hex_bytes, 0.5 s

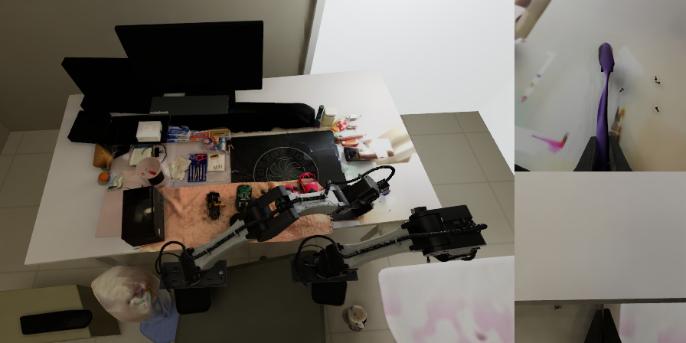R 556 1019 302, -7 80 60, 100 1 10, 2. L 390 938 391, 65 70 30, 39 3 -92, 11. Camera 968, 0 88 48, 100 0 0

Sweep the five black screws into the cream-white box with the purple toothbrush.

800800800800800800FF57668027FC7F57567FCFFF
